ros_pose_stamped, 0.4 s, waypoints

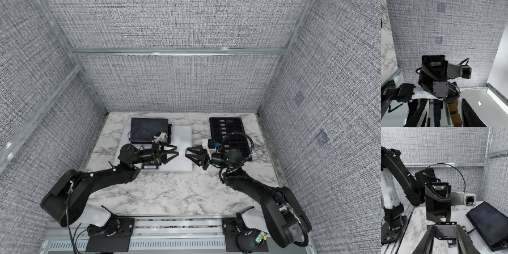R 235 -53 288, 18 97 16, 98 -18 -2, 28. L 246 6 283, 8 -98 16, 5 16 99, 41. Camera -122 -59 902, 63 0 -78, -1 -100 0
right_pose: {position: {x: 0.2353, y: -0.0534, z: 0.2883}, orientation: {x: -0.502, y: -0.410, z: -0.579, w: 0.494}}
right_gripper: {position: 0.0278}
left_pose: {position: {x: 0.2457, y: 0.0062, z: 0.2835}, orientation: {x: 0.647, y: 0.046, z: 0.008, w: 0.761}}
left_gripper: {position: 0.0410}

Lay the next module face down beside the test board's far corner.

right_pose: {position: {x: 0.2357, y: -0.0534, z: 0.2884}, orientation: {x: -0.502, y: -0.410, z: -0.580, w: 0.494}}
right_gripper: {position: 0.0231}
left_pose: {position: {x: 0.2450, y: -0.0102, z: 0.2797}, orientation: {x: 0.650, y: 0.052, z: 0.002, w: 0.758}}
left_gripper: {position: 0.0401}
